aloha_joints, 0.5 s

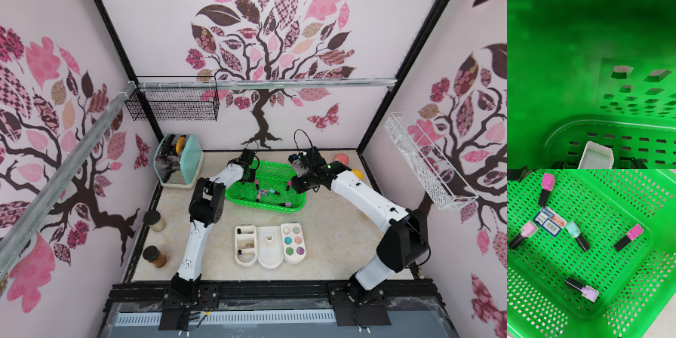R joints 27 94 84 -50 0 -1, 365 -111 194, 44 24 -86, 48 -88 0, 30. L joints -23 139 111 -34 -7 -14, 538 104 25, 48 -5 -88, -11 -99 0, 40. Camera -132 65 887, 64 0 -76, -1 -100 -1
[-0.399, 2.426, 1.933, -0.599, -0.125, -0.239, 0.43, 0.480, 1.648, 1.467, -0.869, -0.008, -0.013, 0.32]

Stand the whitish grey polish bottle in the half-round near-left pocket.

[-0.399, 2.428, 1.929, -0.598, -0.125, -0.232, 0.40, 0.481, 1.643, 1.469, -0.876, -0.004, -0.024, 0.32]
